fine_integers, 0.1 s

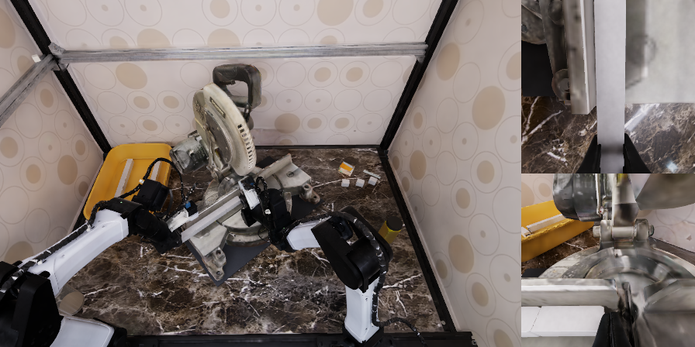R 413 -7 108, 73 60 -34, 63 -78 -1, 0. L 271 183 108, 19 -24 -95, -77 -63 1, 20. Camera -129 -65 882, 64 0 -77, -1 -100 -1
41345,-726,10786,-21661,-7640,-15109,0,27053,18278,10774,26896,-12705,4178,1991

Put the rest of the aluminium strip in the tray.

41335,-720,10770,-21670,-7639,-15109,0,27046,18284,10807,26901,-12704,4148,0
